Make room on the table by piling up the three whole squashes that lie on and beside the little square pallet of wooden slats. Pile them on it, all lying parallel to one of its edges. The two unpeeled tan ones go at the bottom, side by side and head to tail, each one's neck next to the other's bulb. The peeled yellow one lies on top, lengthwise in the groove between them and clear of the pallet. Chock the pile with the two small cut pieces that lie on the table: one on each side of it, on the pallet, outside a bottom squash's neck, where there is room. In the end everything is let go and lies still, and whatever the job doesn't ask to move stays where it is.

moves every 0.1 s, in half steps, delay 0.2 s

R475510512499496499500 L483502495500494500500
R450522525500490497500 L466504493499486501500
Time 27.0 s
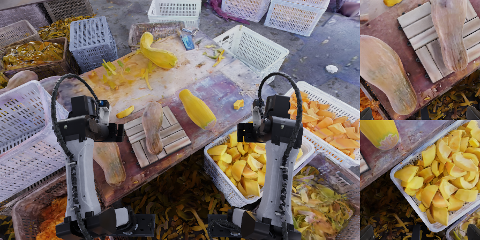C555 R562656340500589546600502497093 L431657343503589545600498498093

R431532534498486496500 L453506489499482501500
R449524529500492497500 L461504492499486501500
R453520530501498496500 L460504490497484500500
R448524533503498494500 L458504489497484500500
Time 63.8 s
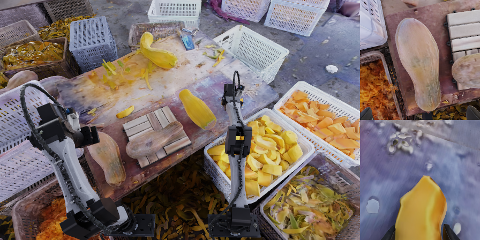C555 R582729435549571550577491437046 L404660337486591540594499533093

R497512494496500502495
R491482486496500502506
R485452481
R482424475
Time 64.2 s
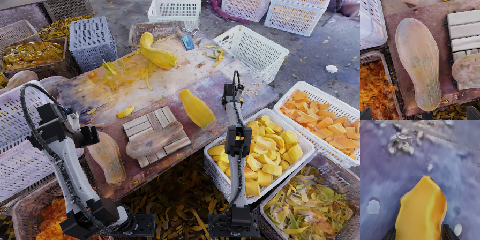C555 R582729436549571550577491437045 L404660337486591540594499533093

R477396468
R480398474
R485400486507502498500
R492402500514502497500
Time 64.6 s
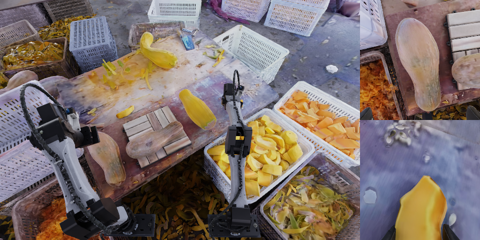C555 R581728432548575545578488438045 L404660337486591540594499533093

R496406507517502496500
R498404511518504498500
R498402514520502496500
R498404514520502496500
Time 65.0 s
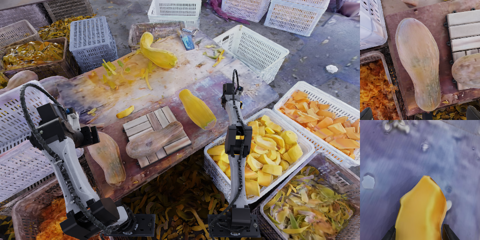C555 R580728430547577543578486439045 L404660337486591540594499533093

R499416513517502496500
R502444510514502497500
R506478505507504498500
R506506503
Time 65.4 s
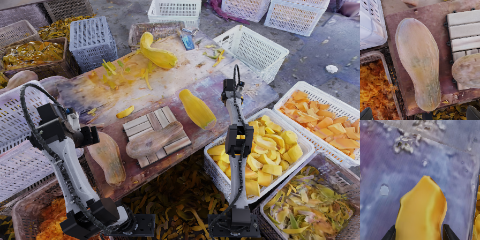C555 R579715431548573549578490438045 L404660337486591540594499533093

R504516498
R503516500
R503516500
R503516500
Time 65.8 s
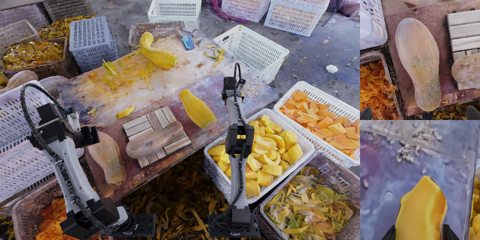C555 R579714432549572550577491437045 L404660337486591540594499533093

R501520499
R501524496
R501524496
R501516496
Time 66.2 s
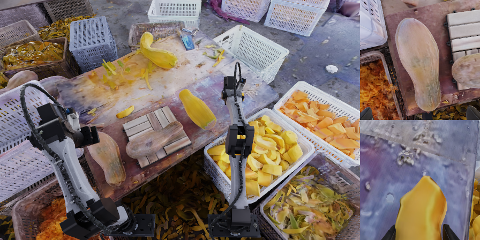C555 R579714432549571550577492437045 L404660337486591540594499533093

R501506499
hold
hold
hold
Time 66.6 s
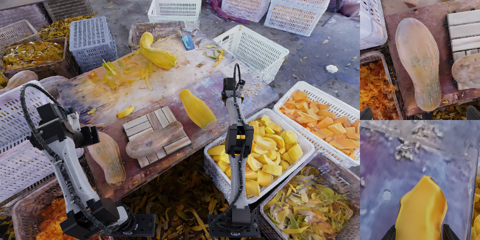C555 R579716432549572549577490437045 L404660337486591540594499533093

R477484498496484499500
R454470493491470498500
R432456489486456498500
R413426488490446499500
R405394491497440500500
R406384487500440500500
R412390484501438501500
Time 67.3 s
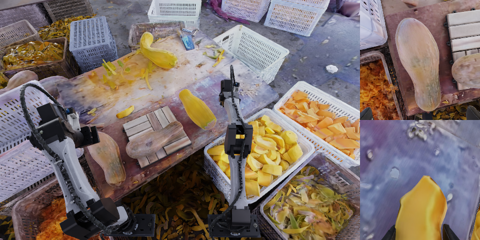C555 R570717427540578548587483455045 L404660337486591540594499533093

R414406478501438501500
R415420468499438501500
R415424463500438503500
R412420457504436504500
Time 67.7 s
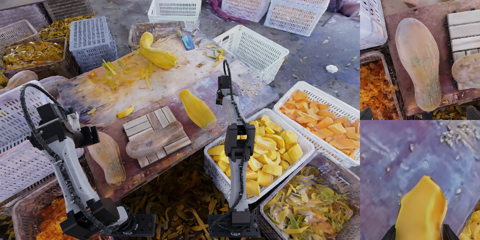C555 R560706423527580553596482479045 L404660337486591540594499533093

R412420451507436504500
R413420447512434505500
R414424446513434507500
R417434440514434508500
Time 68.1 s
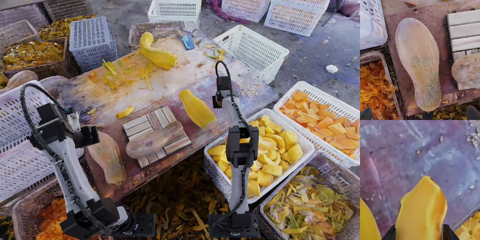C555 R550701415511583555598483505045 L404660337486591540594499533093

R417440437514434508500
R414448431514434508500
R412452430516434509500
R430458452516448509500
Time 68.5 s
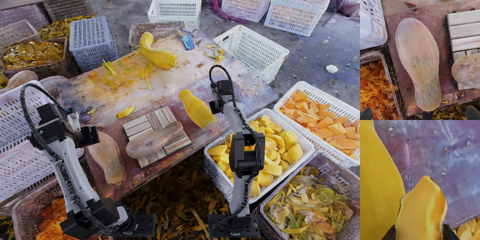C555 R541697404495583556594485531045 L404660337486591540594499533093

R431464451516450509500
R428470445517446511500
R438474449514454508500
R431474445516450509500
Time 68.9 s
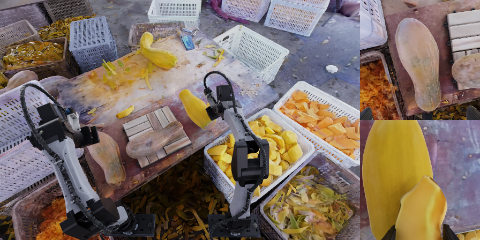C555 R534696396481582555586487549045 L404660337486591540594499533093

R427472444517448511500
R437476450515456511500
R431480445513452512500
R428486442515446514500
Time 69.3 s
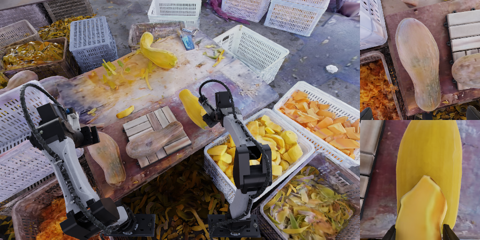C555 R527698387470581551576488564045 L404660337486591540594499533093

R440486447513454512500
R432490443513450512500
R425490442515446514500
R415500433513440515500
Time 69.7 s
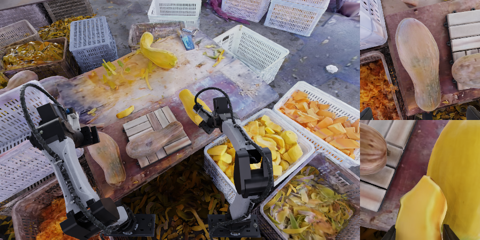C555 R521701381460579545564489576045 L404660337486591540594499533093

R411506429511436515500
R411510432509436517500
R411512434508434518500
R412526433504434520500
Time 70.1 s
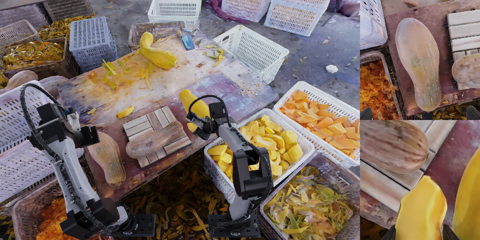C555 R512704373448578535543489589045 L404660337486591540594499533093

R412540430499434518500
R417548434497440519500
R421546438497444519500
R433540452497454519500
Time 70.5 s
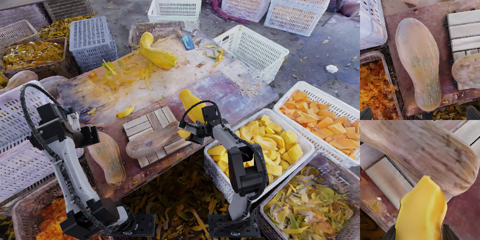C555 R501711367437575520518489598045 L404660337486591540594499533093

R442534466498462517500
R453526484501472517500
R459518497504480517500
R465510503504486517500
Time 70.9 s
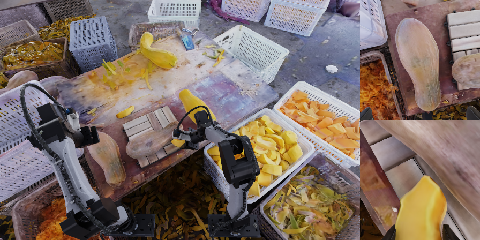C555 R495720362434575507503493600045 L404660337486591540594499533093

R469506501502488515500
R473498497502490513500
R477498490500490511500
R477498490500490511514
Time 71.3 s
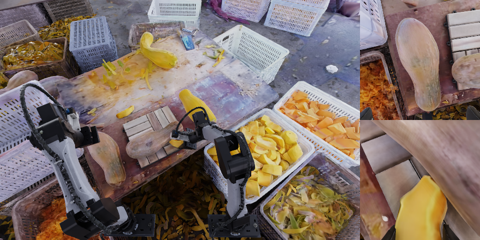C555 R492723365433574506500492600045 L404660337486591540594499533093

R477498490500490511510
R477496487499490513505
R481490485498492511500
R484490485499492510500
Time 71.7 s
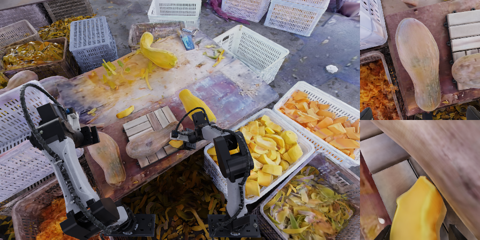C555 R492724365432573506500491600056 L404660337486591540594499533093

R488492486499494507500
R490494488497494506500
R497476486499496504500
R506460484
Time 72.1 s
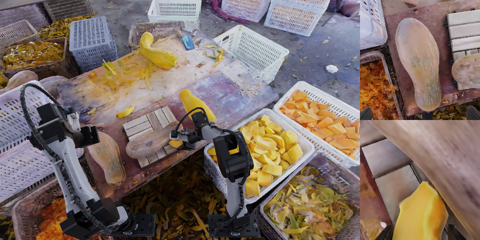C555 R490723364430571505498491600055 L404660337486591540594499533093

R518440484
R528422485
R539398487
R548386487
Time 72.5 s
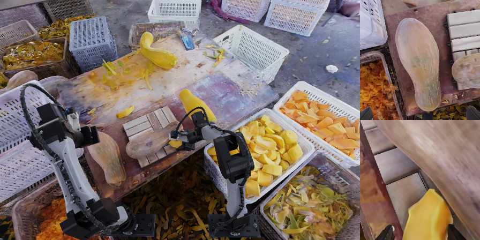C555 R490719361428569501495492600055 L404660337486591540594499533093

R542416490500504497500
R536452490497506494500
R526486489494506495500
R524496492493506493500
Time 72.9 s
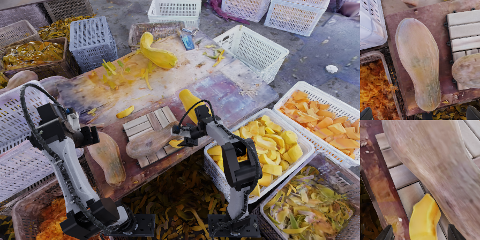C555 R492705361426567504494488599055 L404660337486591540594499533093

R522496496495506493500
R521494498497506494500
R518494501500506494500
R513492504501504496500
